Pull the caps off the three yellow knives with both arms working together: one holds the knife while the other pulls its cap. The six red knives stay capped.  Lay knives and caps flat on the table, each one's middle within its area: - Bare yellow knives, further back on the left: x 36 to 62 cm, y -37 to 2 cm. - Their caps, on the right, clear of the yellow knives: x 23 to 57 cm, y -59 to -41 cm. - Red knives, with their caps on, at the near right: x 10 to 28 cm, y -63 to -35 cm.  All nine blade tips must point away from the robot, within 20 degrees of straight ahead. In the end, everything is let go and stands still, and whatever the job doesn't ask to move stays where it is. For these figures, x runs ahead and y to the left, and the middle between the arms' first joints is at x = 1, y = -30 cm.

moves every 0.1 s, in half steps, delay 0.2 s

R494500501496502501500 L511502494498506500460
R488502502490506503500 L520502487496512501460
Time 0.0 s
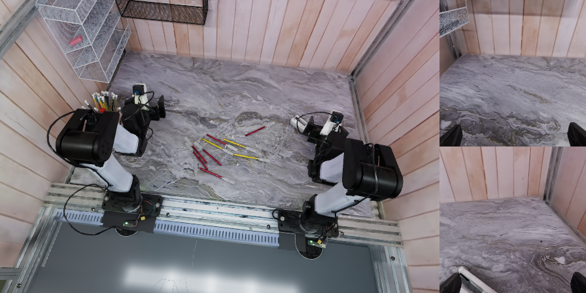C562 R606688379530518594595500470093 L439686404505518598600499495094

R474500501481512507500 L545504472490524501460
R466496505473520510500 L569504458488538502476
R482498502477520509500 L562506465490532503487
R487516496467526512500 L567516461486536504500
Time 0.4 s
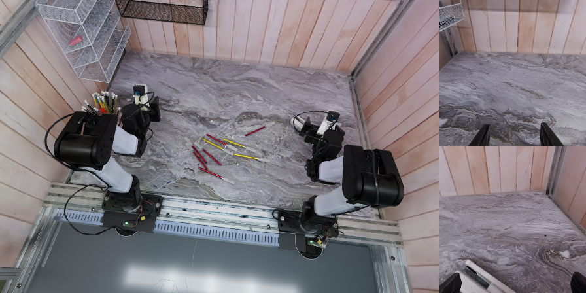C562 R601687379529524593595499470093 L443685401512520597599498488033

R486534488458532516500 L573524454481540507500
R483524490466526515500 L563518457485536506500
R481512490468528514500 L569516455485540506500
R482518484464532517500 L576526451483544508500
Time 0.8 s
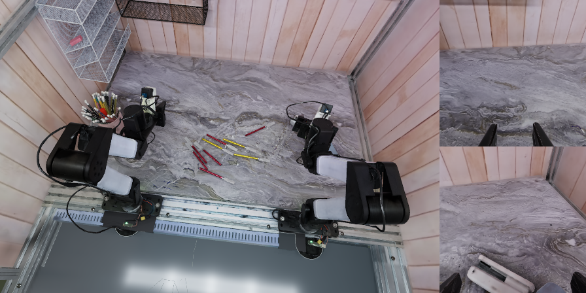C562 R595687381534539586593500463093 L452685396528525593596498471031

R484512486470528514500 L567522457485538508500
R480512487470528516500 L571514454487540508500
R479524479462532517500 L575510454487542510500
R481520482467526512500 L563504461491536507500
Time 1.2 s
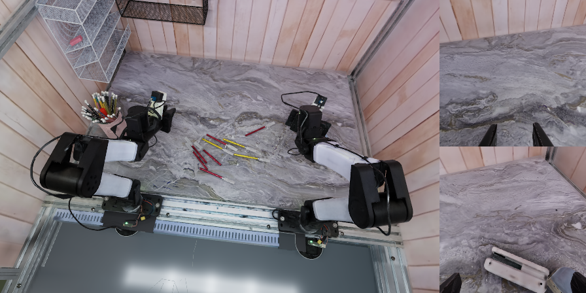C562 R591688381539553576588502453093 L461689390543534584589498455031

R476514483468528514500 L568500463491540507500
R477516477466530517500 L571500458491542509500
R479514481472526514500 L564496465493538507500
R475510479470526516500 L567494459495540509500
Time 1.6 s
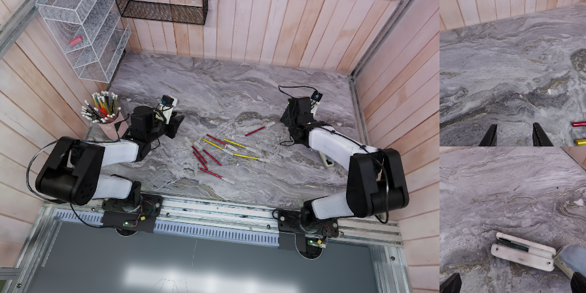C562 R585690382540567562583501445093 L471691384556541572580498439031

R472514475466528521500 L571498456493542509500
R473510481472524518500 L563496461495536509500
R467510480470524520500 L565496459495538509500
R464514475467524523500 L569504455493542511500
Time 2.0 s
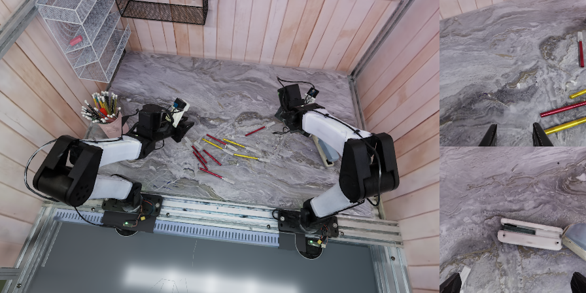C562 R580690383539578549576502436093 L482691378567546559567498425031

R469510480472520520500 L559504462493536509500
R463510479471522522460 L563504459493538511500
R460510473469524524460 L567504455494542513500
R465508480473520522465 L559502460495536511500
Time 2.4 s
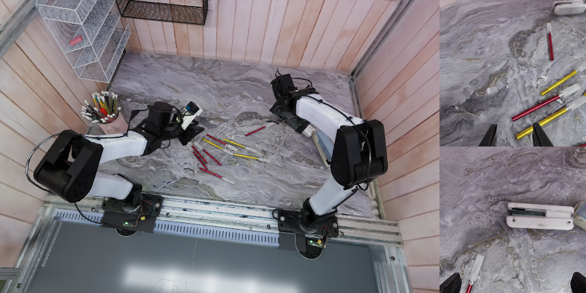C562 R575691382534587536570502428075 L490692372573552545553499415031

R461508477471522524486 L561504456495538511500
R458510473469522526492 L564506451496542513500
R465506478473520522500 L557504458495536511500
R463508477473520524500 L561502456497538510500
